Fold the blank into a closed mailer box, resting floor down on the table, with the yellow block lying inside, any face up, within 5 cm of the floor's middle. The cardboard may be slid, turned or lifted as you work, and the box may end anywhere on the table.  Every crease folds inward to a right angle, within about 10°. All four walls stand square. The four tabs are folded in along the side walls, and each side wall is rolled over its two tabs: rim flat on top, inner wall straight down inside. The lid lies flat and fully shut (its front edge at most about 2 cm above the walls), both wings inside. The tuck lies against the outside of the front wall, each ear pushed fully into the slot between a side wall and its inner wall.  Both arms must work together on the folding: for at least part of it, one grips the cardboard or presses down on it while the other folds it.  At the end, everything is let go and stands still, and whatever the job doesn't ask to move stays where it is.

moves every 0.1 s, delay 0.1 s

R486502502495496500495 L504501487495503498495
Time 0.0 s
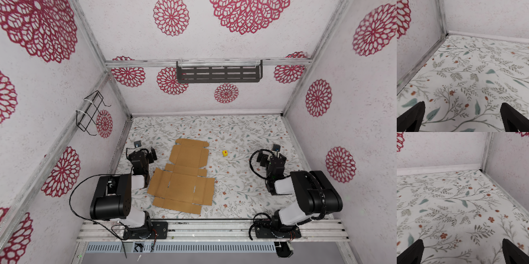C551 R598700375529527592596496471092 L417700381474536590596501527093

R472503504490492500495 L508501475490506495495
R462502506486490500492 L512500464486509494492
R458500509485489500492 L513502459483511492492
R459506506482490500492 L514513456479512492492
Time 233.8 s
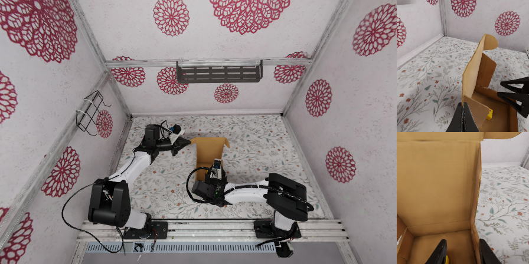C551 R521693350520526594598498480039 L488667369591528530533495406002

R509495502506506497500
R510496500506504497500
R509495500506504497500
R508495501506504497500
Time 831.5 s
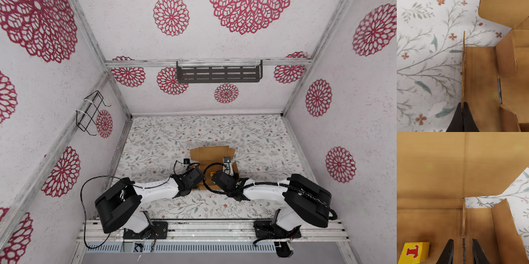C551 R533708351502560580600496500024 L483716343502581559600498500002

R510495487495500503500
R510498485494499503500
R510500484493498503500
R512501485491498504506
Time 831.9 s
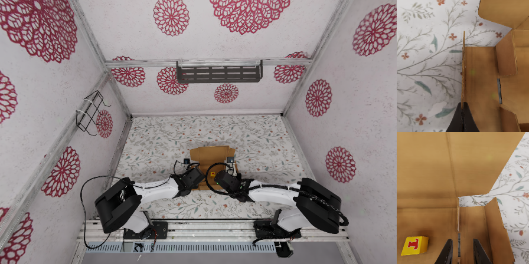C551 R535705349501560580600499499025 L483716344502581559600498500002

R515501486489498504506
R518501487488499505500
R521502488488499505500
R522504487488499504500
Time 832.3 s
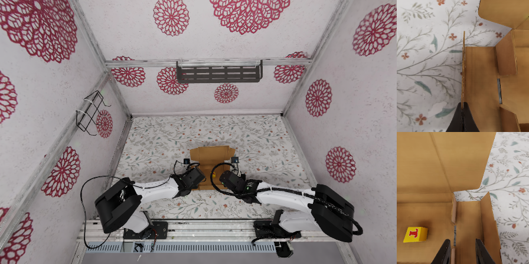C551 R539702346497564577600504501030 L483716344502581559600498500002

R520505487488498503500
R513506489489498502500
R511507491489497503505
R510509492488497503505
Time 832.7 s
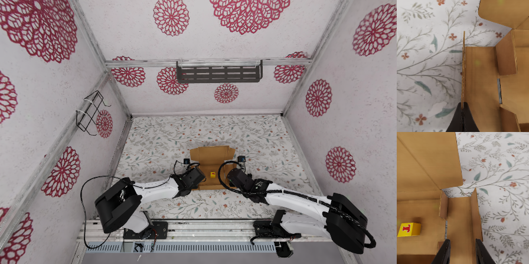C551 R544701344495568573600508500031 L483716344502581559600498500002

R511508493488497504500
R509507493489496505500
R505507492490496504500
R505506492490496504500
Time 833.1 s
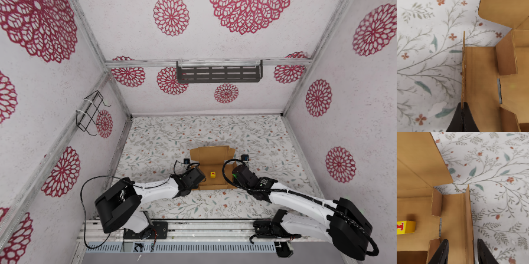C551 R548702344493572569599511499035 L483716344502581559600498500002

R505506492490496504500
R504504493491497504500
R501503493493497504500
R498503493494497503500
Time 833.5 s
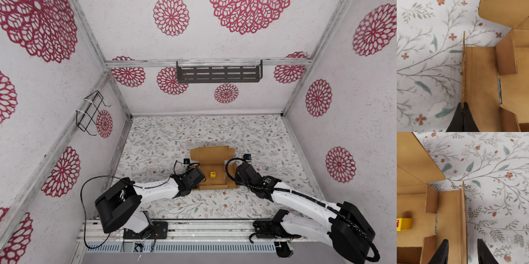C551 R550703344491576565599512499035 L483716344502581559600498500002

R498502494495498503500
R499501495496498502500
R499501496496499502500
R499501496497499502500
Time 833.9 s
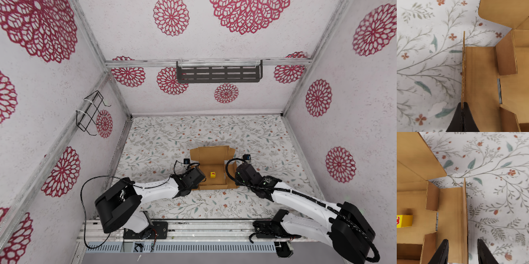C551 R550704343490577563599513501035 L483716344502581559600498500002

R499500496497499502500
R499500496497499503500
R499500496497499503500
R499500496497499502500
R499501496497499502500
R499501496496499502500
R500501496497499502500
R499501496497499502500
R499501496497499502500
R499501496497499503500
R499501496497499502500
R499501496497499502500
R499501496497499503500
R499505497496499503495
R499509498496499502495
R499513499496499502500
R497516501496498503500
R496515502496498503500
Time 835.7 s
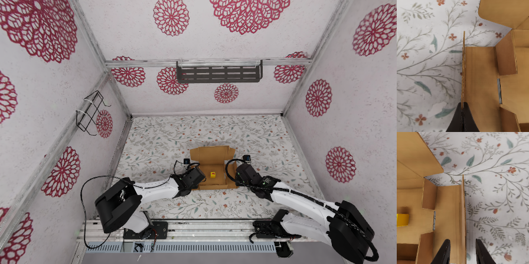C551 R550706343491578562599512501031 L483716344502581559600498500002

R495513503496498504500
R494511503497498504500
R495510502497498505500
R495510502498498505500
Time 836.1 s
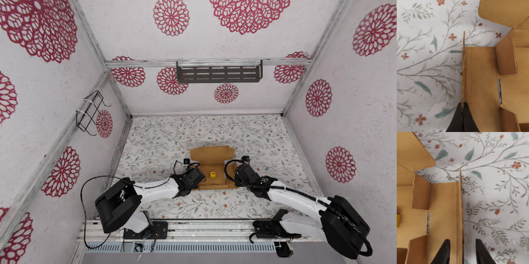C551 R551711344491579560599511501031 L483716344502581559600498500002

R495509502498498504500
R494509502498498504500
R494508502497499504500
R495506501497499504500
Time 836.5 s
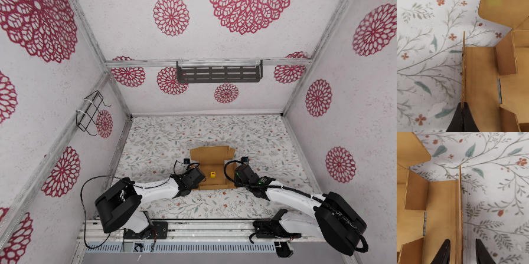C551 R550714344490580560599511502031 L483716344502581559600498500002

R496503500498499504500
R496501500498499504500
R497501499498499504500
R497501499498499504500
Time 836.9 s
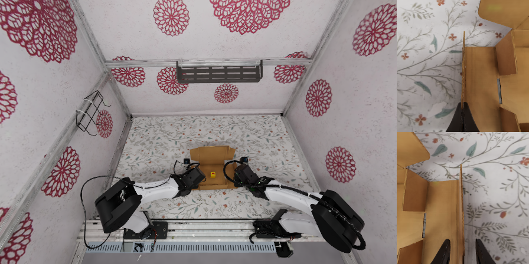C551 R550714345490580560599512502031 L483716344502581559600498500002

R498501499497499504500
R498501498497499503500
R497501498497499503500
R497501498498499503500
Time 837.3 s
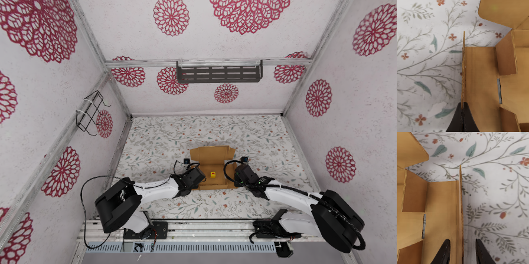C551 R550714345489580560599512502031 L483716344502581559600498500002

R497501498498499503500
R497501498498499503500
R497501498497499503500
R497501498497499503500
R497501498498499503500
R498500499498499503500
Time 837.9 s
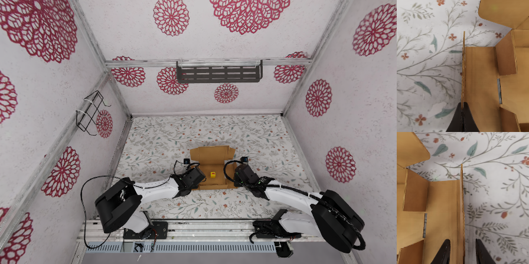C551 R550715345489580559599513502031 L483716344502581559600498500002

R498501499498500502500
R498500499498500502500
R498500499
hold
R498500499
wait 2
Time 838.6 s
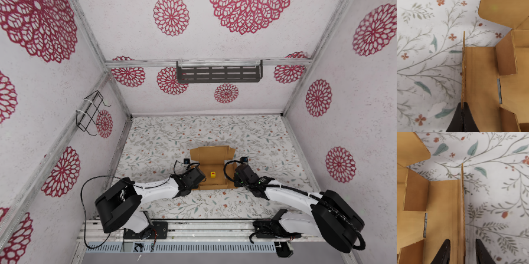C551 R550715345488580559599513502031 L483716344502581559600498500002

hold
hold
hold
hold
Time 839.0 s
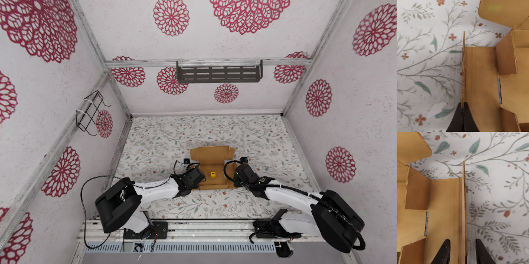C551 R549715344487581558599514503031 L483716344502581559600498500002

hold
hold
hold
hold
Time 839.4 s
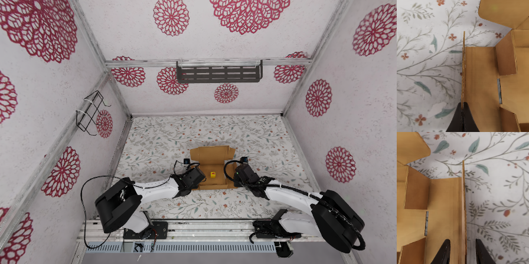C551 R549715344487581558599514502031 L483716344502581559600498500002

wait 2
R501500500497499501495
R501500500493498502495
R501500500491498503492
R499502498489496502492
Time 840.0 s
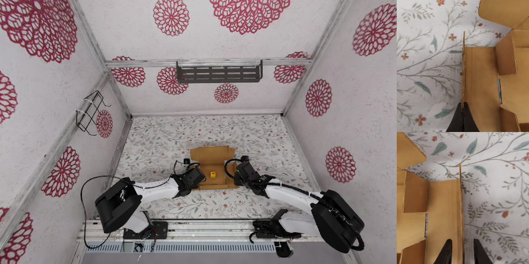C551 R550714346486582555599517500025 L483716344502580559600498500002

R498503495491495501492
R498504493494495500492
R498504493497496500492
R499503495498496499493
